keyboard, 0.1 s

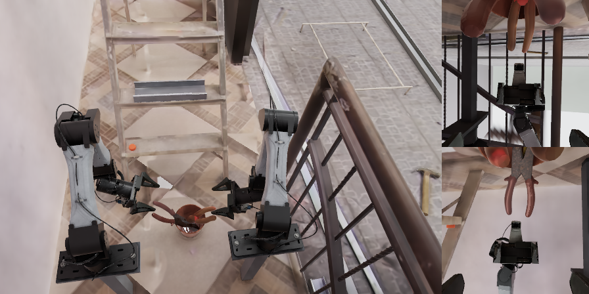R 54 1042 483, -89 45 0, -1 0 -100, 91. L -163 1026 482, 91 42 -4, 3 4 100, 91. Camera 1310, 6 82 57, 100 -7 0

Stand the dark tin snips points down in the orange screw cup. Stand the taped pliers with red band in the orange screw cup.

R> d3 r5 s1 k1 l2 L> a2 r5 w1 i1 j2
